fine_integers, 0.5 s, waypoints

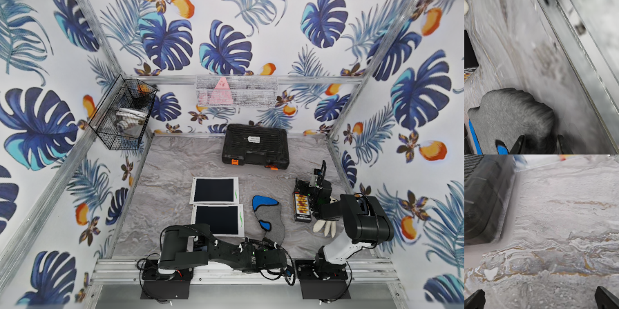R 390 -330 55, 88 -2 -47, -10 -99 -13, 91. L 83 -118 30, 44 -50 -74, -63 42 -66, 26. Camera -104 64 905, 62 -1 -79, 0 -100 1
39015,-33013,5490,-26297,2322,-15786,9120,8267,-11806,3021,-12296,24839,-10252,2620

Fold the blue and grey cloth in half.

39021,-33014,5497,-26294,2322,-15789,9120,8774,-11922,3107,-12436,24732,-10429,953
